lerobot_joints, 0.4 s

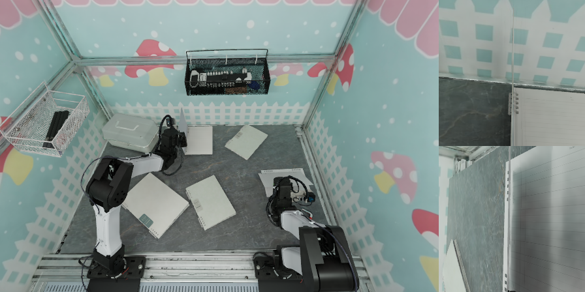R joints 2 70 15 22 27 89, 307 -370 81, 75 -43 -50, -57 -4 -82, 1. L joints -24 119 75 25 -22 -14, 560 132 146, 95 0 -32, 4 -99 11, 2. Camera -130 -79 882, 64 1 -77, 0 -100 -1
{"right_j1.pos": 1.9, "right_j2.pos": 70.4, "right_j3.pos": 14.8, "right_j4.pos": 21.9, "right_j5.pos": 26.9, "right_j6.pos": 88.8, "right_grip.pos": 1, "left_j1.pos": -24.1, "left_j2.pos": 119.3, "left_j3.pos": 75.4, "left_j4.pos": 24.6, "left_j5.pos": -22.3, "left_j6.pos": -14.1, "left_grip.pos": 2}

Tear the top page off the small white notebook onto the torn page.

{"right_j1.pos": 1.4, "right_j2.pos": 75.5, "right_j3.pos": 12.1, "right_j4.pos": 32.7, "right_j5.pos": 28.3, "right_j6.pos": 90.4, "right_grip.pos": 32, "left_j1.pos": -24.8, "left_j2.pos": 121.4, "left_j3.pos": 76.6, "left_j4.pos": 26.2, "left_j5.pos": -20.1, "left_j6.pos": -16.9, "left_grip.pos": 0}
